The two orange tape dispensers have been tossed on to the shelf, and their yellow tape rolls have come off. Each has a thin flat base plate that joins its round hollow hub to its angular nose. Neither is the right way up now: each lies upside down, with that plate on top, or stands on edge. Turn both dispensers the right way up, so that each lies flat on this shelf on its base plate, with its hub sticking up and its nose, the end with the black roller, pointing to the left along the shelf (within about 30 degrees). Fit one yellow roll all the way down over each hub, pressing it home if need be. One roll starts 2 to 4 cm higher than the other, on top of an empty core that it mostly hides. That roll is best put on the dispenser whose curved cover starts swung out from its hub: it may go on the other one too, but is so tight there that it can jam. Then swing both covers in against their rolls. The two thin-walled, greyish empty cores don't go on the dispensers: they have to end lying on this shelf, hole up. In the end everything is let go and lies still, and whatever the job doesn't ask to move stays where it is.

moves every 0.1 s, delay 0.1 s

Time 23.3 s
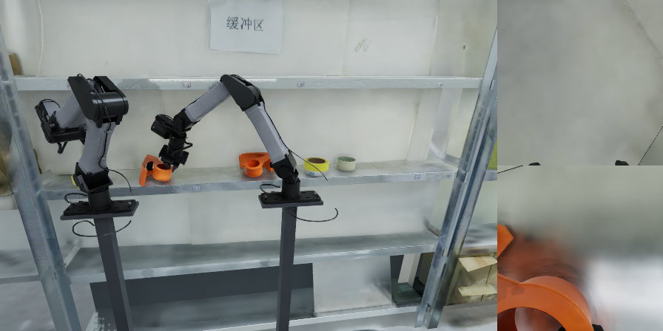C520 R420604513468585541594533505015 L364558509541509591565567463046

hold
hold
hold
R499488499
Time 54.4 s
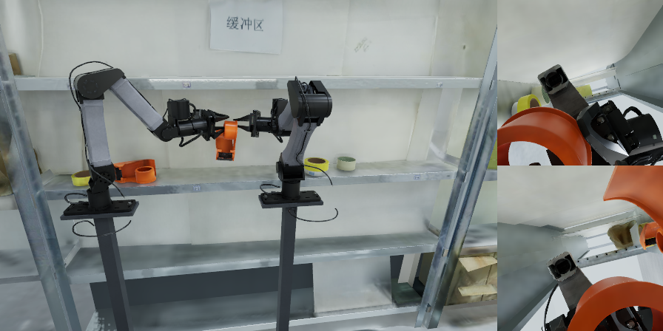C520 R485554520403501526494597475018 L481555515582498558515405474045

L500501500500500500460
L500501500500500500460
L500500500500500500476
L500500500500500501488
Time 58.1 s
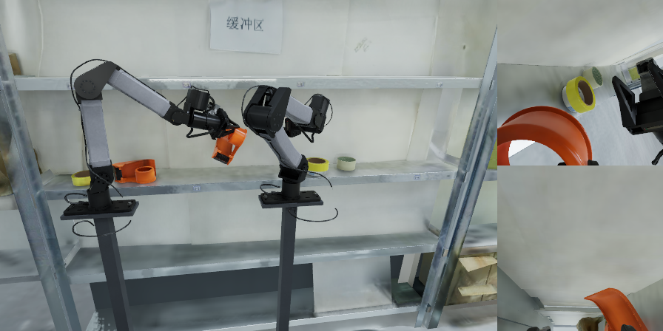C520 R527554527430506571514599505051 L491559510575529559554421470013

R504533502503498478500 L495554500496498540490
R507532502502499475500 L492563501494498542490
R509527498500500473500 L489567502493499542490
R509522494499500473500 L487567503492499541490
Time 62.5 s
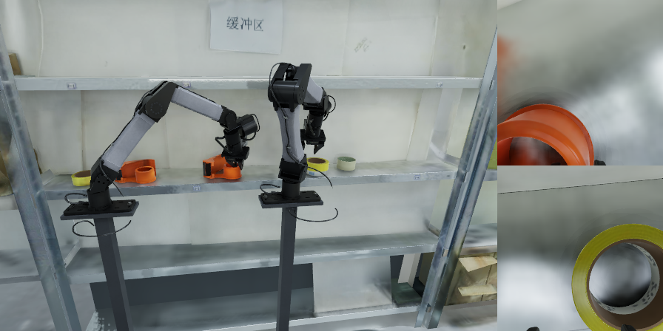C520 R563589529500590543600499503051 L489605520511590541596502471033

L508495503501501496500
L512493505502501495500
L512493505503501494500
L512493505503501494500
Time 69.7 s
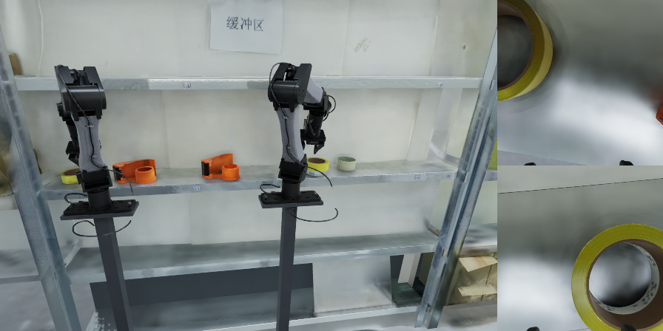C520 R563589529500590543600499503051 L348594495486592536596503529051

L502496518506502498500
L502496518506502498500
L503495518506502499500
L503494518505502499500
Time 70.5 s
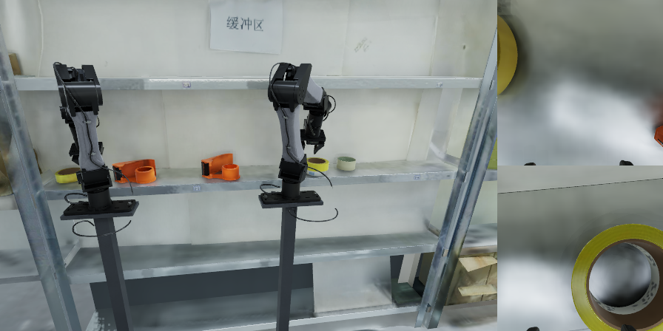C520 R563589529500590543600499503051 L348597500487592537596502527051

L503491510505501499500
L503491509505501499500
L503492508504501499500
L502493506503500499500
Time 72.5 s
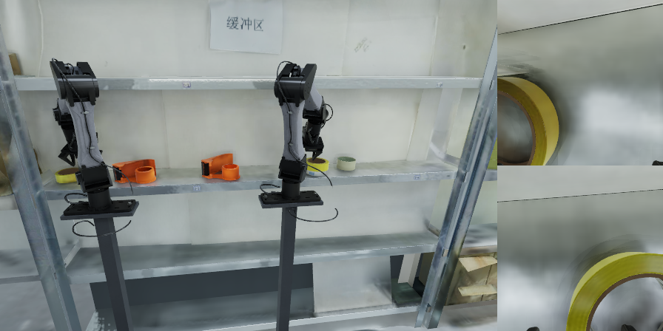C520 R563599535499591542600499504051 L335599509487591540599515498089

R499511501 L498519501498503500500
R499507499 L498524501497502499500
R499507498 L499527500497502499500
R498507497 L500528500496502499500
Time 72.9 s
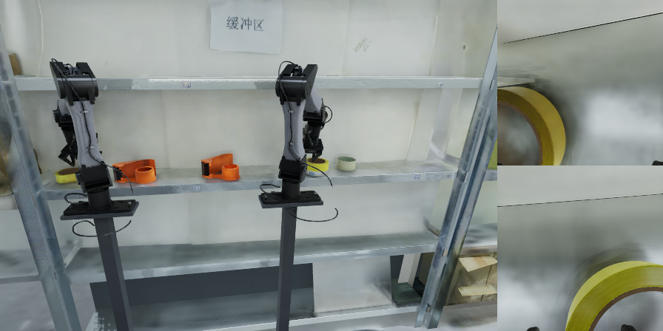C520 R564601537499590543600499504051 L333600511486590541599517498089

R498507497 L501529499496501499500
R498506497 L503526497496501498500
R499503499 L504522493496501498500
L508518489496501496488
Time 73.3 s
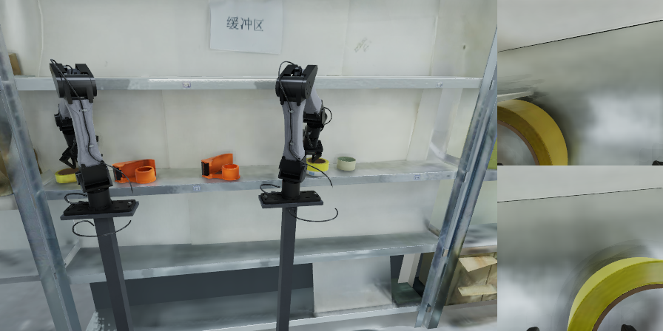C520 R563602536499590543600499503051 L332603513486590542598517497089

L512517486497500494488
L515517484497500492481
L517515483497499491487
L517511483498498491480
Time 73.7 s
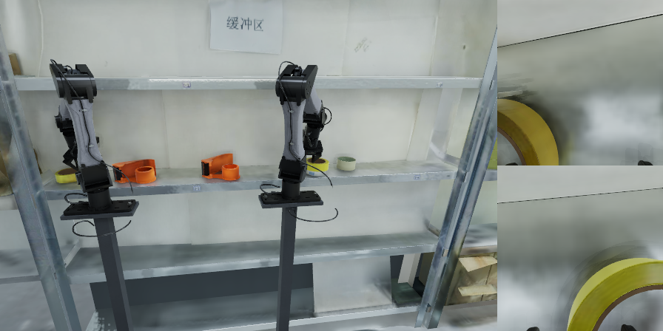C520 R563602536500590543600499503051 L334605513488590542599515496069

L518510481499498491486
L518510479498497490480
L518510479498497490487
L516510481497498491493
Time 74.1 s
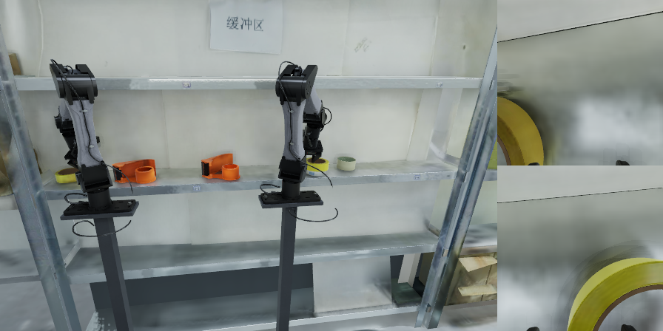C520 R563602536500590543600499503051 L337605512492589545599511497044

L517510480497498490487
L517510480497498490487
L516511479496497490493
L515511481496498492500
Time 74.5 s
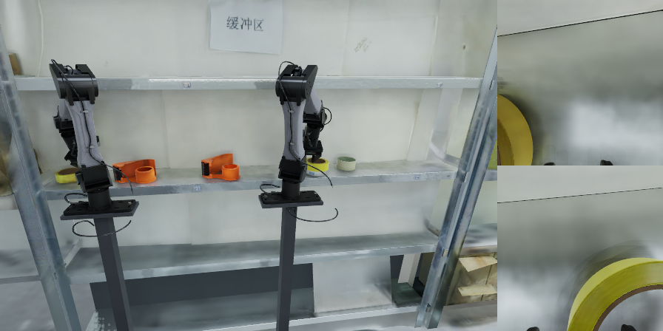C520 R563602536500590543600499503051 L339604510495588546600506499028

L513512483496498493500
L511512484495498494500
L510512484495498494500
L509511485495499495500
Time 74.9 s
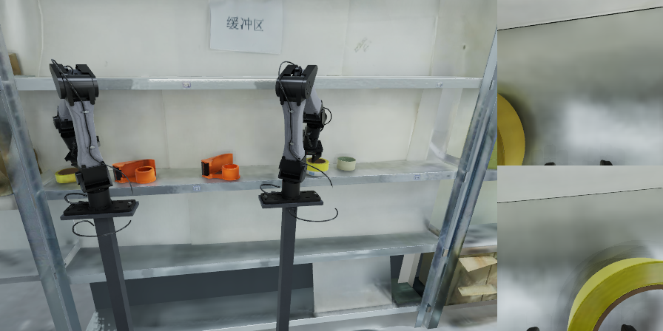C520 R563602536500590543600499503051 L340604510497588547600504499028

L509511485495499495500
L508510487496499496500
L506506491497499497500
L503502496
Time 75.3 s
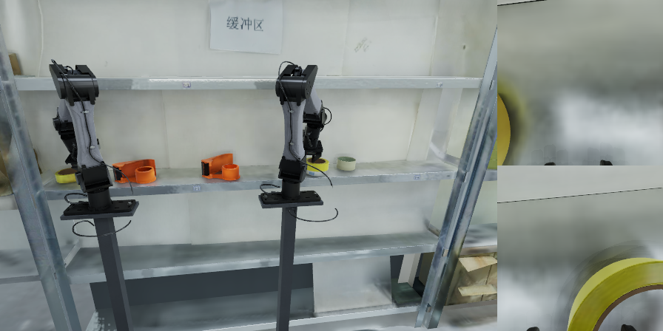C520 R563602536500590543600499503051 L342607507499590543600501500028

hold
hold
hold
R500500500501500500460 L498491501500502502500
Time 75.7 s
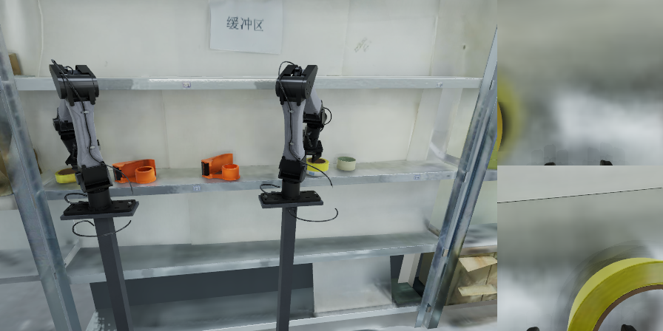C520 R563602536500590543600499503051 L342607506500591542600500500028

R500500500501500500460 L497483501500504505500
R500500500501500500468 L496475502500506507540
R500499501501500500481 L492470505500508510540
R500499500501500500482 L483479508499509511540
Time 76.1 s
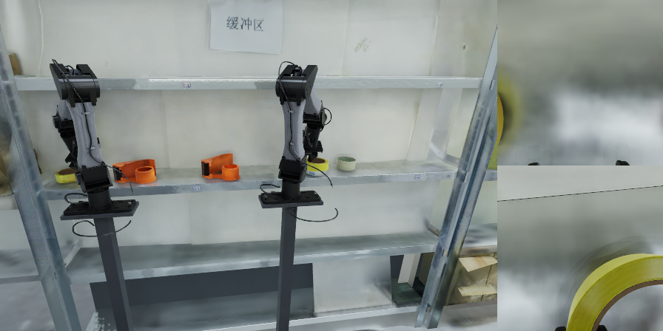C520 R563603536500590543600499503019 L343603505500590543600501499056

R500499501501500500482 L475491508498509511525
L470502507496508512514
L467508507495508511500
L473507507496507510500
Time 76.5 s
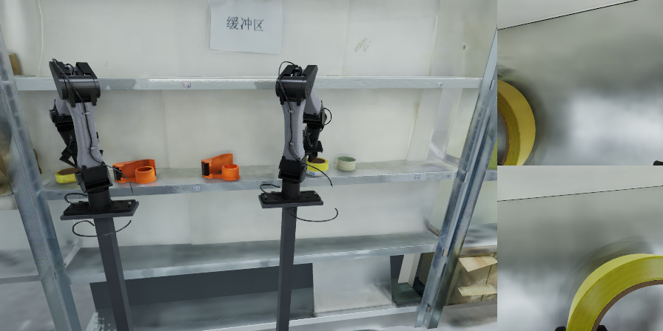C520 R563603536500590543600499503019 L339600507497590543599507492090

L477502508498505510500
L482498508500504509500
L483498508500503508500
L484498508500502507500
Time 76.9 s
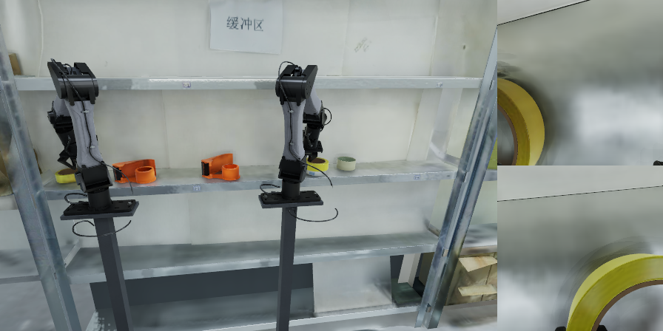C520 R563603536500590543600499503019 L337601507497591541599508488090

L484502508500501507500
L486506507500501506500
L491510504500501504500
L494512502499501503500
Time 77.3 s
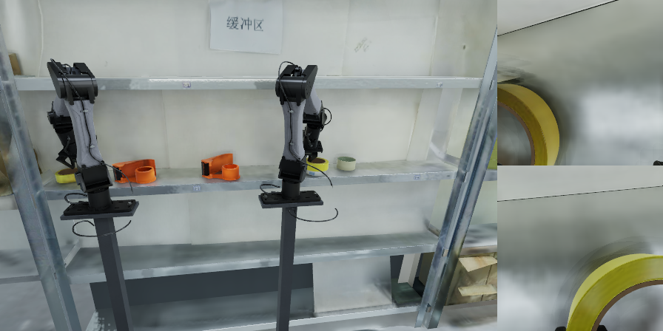C520 R563603536500590543600499503019 L334602509494591542598513487090

L497514500
L499516498
L501516497
L502518496
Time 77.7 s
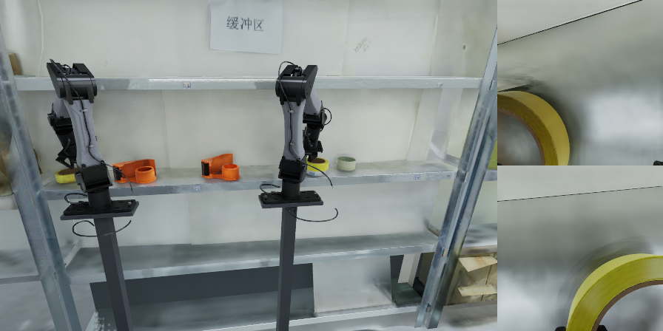C520 R563603536500590543600499503019 L332603510492590543598515487090

L502519496
L503518495
L503515495
L503512495
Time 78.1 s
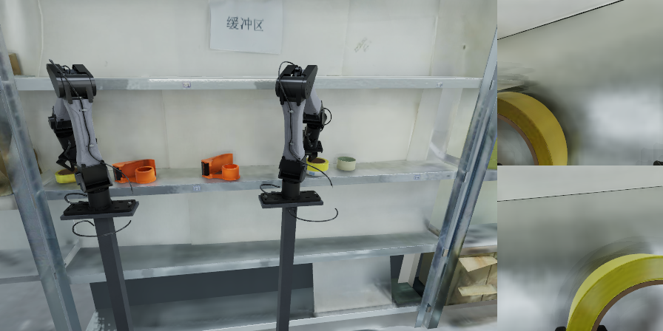C520 R563603536500590543600499503019 L332605510492590543598515487090

L503511496
L503511495
L504511494
L504511494
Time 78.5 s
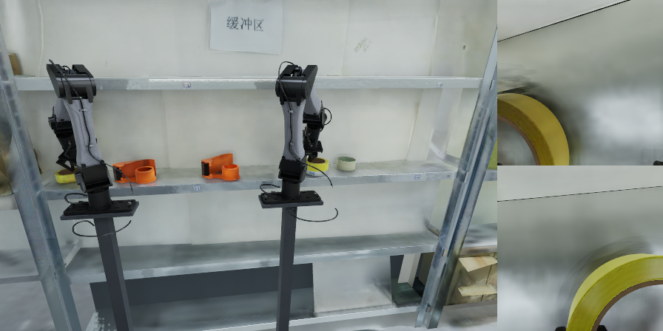C520 R563603536500590543600499503019 L332606510491590543598516487090

L504510495
L502506498
L501502500
hold
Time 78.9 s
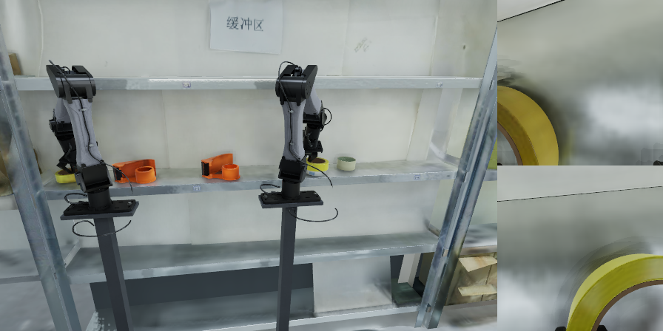C520 R563603536500590543600499503019 L332608509492591541598515487090

hold
hold
hold
R500487495 L504500499501498498475
R501473489 L508500498501497496475
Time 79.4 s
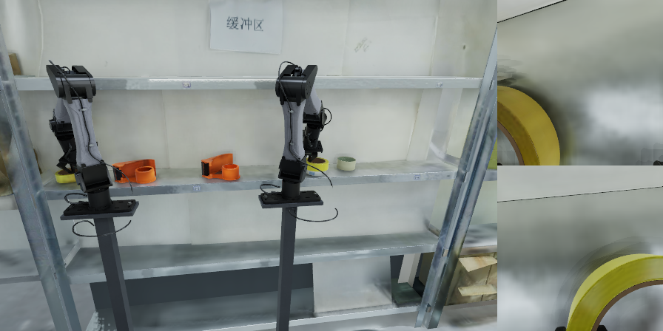C520 R563602536500590543600499503019 L332608509492591541598515487085

R490468482502497497490 L510499497501496495473
R480467477504494493490 L511497498501495494486
R472471475505491491490 L513497498501494493493
R466485468503489491490 L515495498502494493487
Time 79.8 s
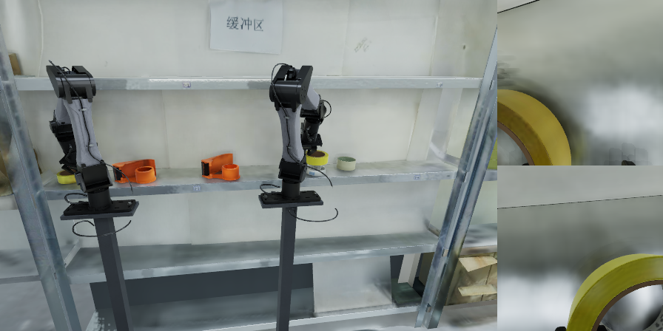C520 R560593533502586551600496504018 L333609508492591540598513489053

R467495464502489490490 L517494497502495492487
R472498466501490490490 L518493497502495492493
R472499470502488489490 L518491499502495491490
R472499474504486488490 L521491499502495490490
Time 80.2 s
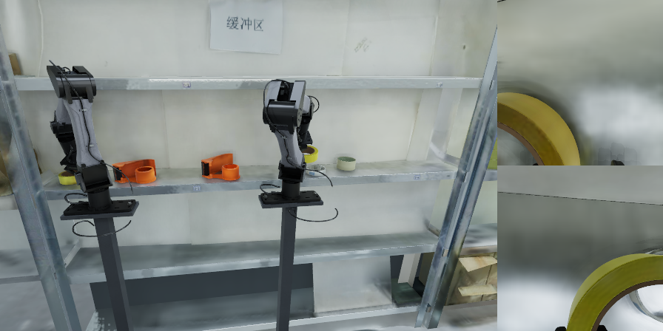C520 R547588524500581559598488517018 L334610507493591540599511494039

R481502479502489490490 L520492498502496491495
R480502486500487491490 L521492498502496490494
R476499493499485492490 L523491497502495489495
R466500497497481493490 L521492498502496490500
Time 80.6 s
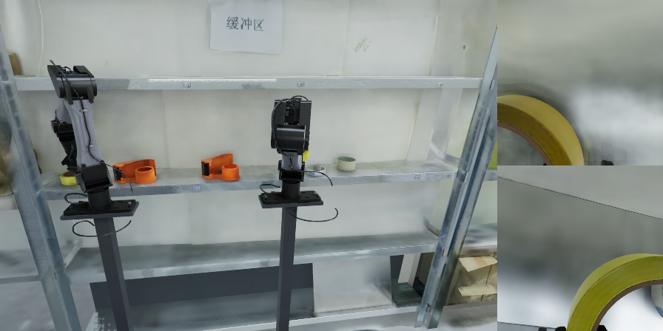C520 R537587519493576564593482532018 L336609507494591541600507498028

R464499500496482495490 L519493498502497492500
R476498502496489496490 L515494499502498493500
R478494500496492497490 L514494499502499493473
R475486499500492499490 L513494499502499494473
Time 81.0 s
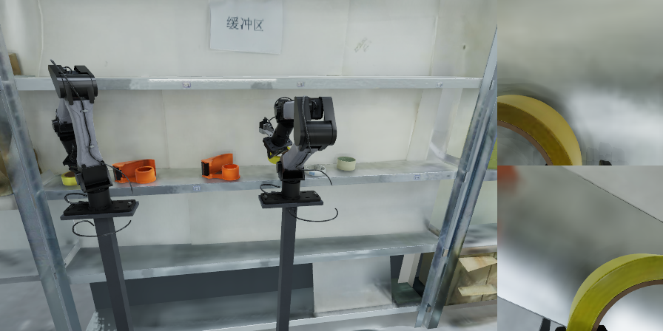C520 R522591516478581555582485556018 L338609506496591541600505500016

R469481497502490500490 L513494499502500494485
R470480491503491502490 L510494500501500496485
R472480486503492503490 L506495502501500497485
R474478482504493504490 L502496503
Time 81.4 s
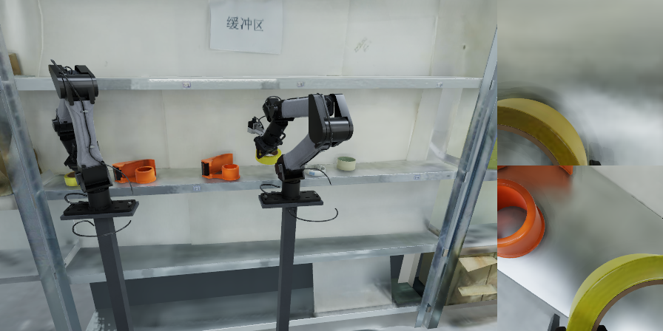C520 R510589512466580549572488568018 L341608505500591541600500501015

R472477483505492504490 L499496503
R471477486506492505490 L499497503
R473478491506494505490 L498497502
R471484503507496504490 L498497503
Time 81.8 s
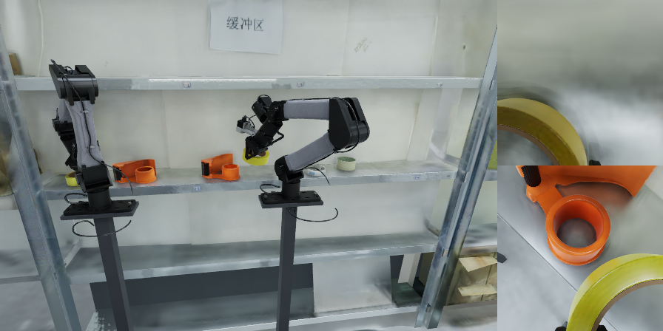C520 R499586502453578542559493580018 L342608506501591541600499501015

R466488514508498503490 L498497503
R464492522508499503490 L498497502
R471493523508501502490 L497497502
R477493525510502503490 L497498502
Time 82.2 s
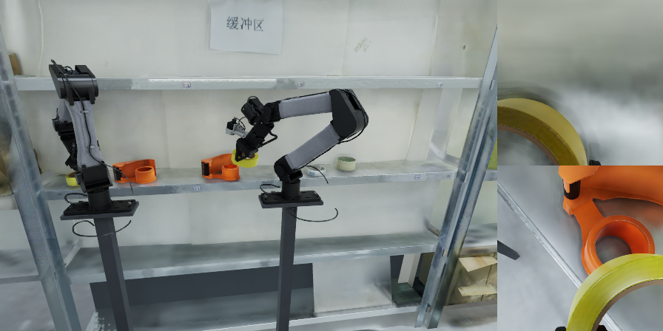C520 R489588500449578536552495586018 L342608506501591541600498501015

R481494524510503502490 L497498503
R483497523509503501490 L497498503
R487501521508503500490 L497499502
R490501519507503500490 L498499501
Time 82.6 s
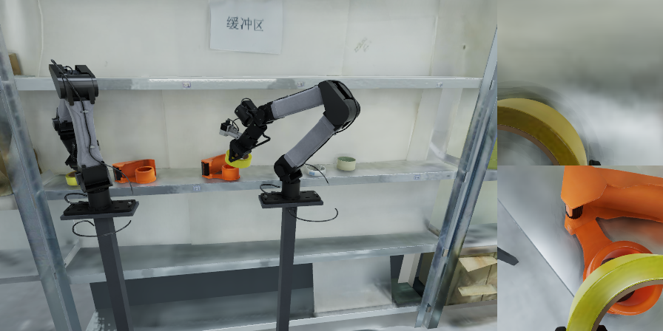C520 R483590503447577537551494586018 L342607506501591541600498501015

R492498518508503500490 L498500501
R492498517507503499490 L498500501
R493499516507503499490 L498500501
R493500515507503498490 L498500501
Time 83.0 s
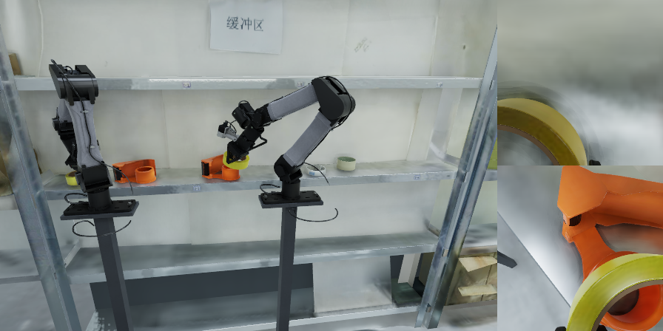C520 R481592505447576537551493586018 L342607506501591541600498501015

R494498515507503499490 L498500501
R496497514507503499490 L498500501
R498495513506503499490 L498500501
R499495512506503498490 L498500501
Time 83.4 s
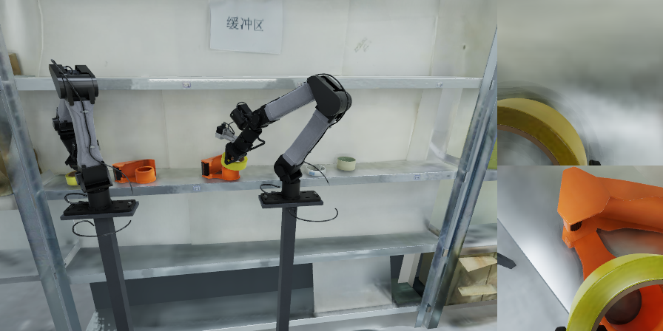C520 R479593506447576537550493586018 L342607506501591541600498501015

R500496511506503498490 L498500501
R500495512506503498490
R500494510506503499490
R499495508504502499490
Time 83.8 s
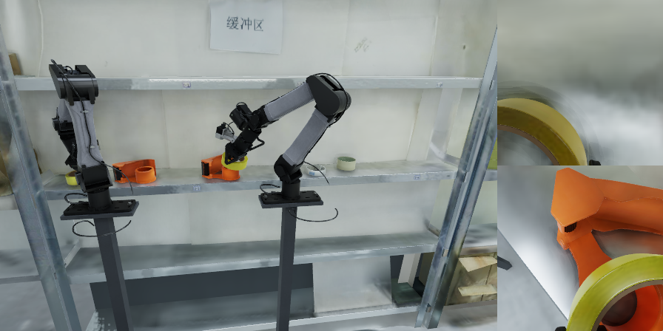C520 R479593507448576540552491585018 L342607506501591542600499501015

R499495505503501500490
R498495504
R498495502
R498495501
